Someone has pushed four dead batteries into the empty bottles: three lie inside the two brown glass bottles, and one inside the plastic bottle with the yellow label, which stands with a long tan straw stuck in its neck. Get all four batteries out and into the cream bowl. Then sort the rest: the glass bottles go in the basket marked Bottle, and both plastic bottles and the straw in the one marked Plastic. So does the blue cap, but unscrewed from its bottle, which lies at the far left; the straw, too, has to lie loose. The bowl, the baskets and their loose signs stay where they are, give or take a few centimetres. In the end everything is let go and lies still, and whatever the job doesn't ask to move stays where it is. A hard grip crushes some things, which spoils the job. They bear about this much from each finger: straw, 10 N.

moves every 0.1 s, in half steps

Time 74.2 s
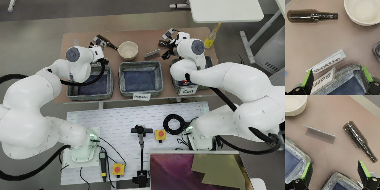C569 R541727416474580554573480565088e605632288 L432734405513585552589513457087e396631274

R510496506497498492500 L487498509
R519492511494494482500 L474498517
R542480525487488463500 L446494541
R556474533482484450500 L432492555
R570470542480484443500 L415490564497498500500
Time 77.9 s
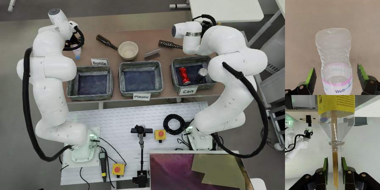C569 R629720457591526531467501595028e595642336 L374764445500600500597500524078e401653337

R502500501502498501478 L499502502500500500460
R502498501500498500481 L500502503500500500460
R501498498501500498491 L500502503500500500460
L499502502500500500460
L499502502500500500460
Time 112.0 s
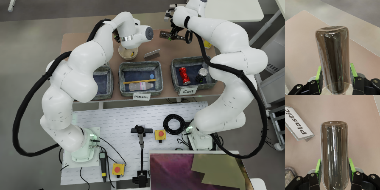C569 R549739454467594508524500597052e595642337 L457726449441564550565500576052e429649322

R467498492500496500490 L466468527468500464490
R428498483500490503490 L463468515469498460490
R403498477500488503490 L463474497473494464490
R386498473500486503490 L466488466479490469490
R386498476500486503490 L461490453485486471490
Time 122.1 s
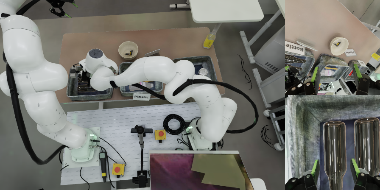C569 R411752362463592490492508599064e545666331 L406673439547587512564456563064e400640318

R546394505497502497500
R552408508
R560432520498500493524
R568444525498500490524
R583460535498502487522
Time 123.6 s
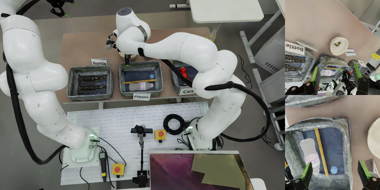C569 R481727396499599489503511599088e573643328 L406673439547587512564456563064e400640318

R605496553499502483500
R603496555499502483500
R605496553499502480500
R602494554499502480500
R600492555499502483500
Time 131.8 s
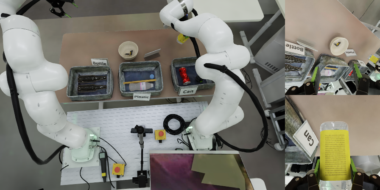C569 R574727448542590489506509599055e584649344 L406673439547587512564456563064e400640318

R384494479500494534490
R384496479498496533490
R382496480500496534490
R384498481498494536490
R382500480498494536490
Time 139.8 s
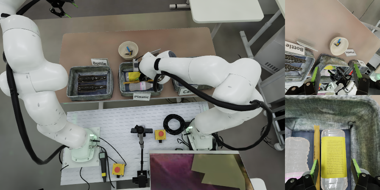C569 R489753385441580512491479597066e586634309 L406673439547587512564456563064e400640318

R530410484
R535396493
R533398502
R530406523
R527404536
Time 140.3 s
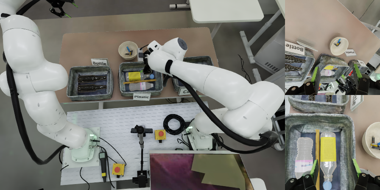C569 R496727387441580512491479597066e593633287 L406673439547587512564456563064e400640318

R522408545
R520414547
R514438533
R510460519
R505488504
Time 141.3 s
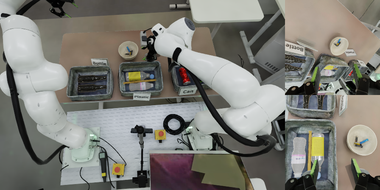C569 R500710396441580511491480597066e594633286 L406673439547587512564456563064e400640318

hold
hold
hold
hold
hold
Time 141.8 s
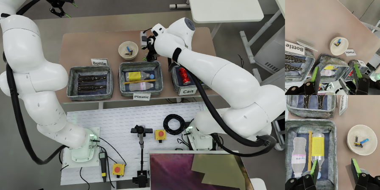C569 R500710396441580511491480597066e594633286 L406673439547587512564456563064e400640318

hold
hold
hold
hold
hold
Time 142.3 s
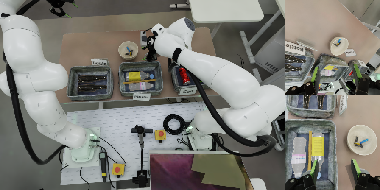C569 R500710396441580511491480597066e594633286 L406673439547587512564456563064e400640318

done
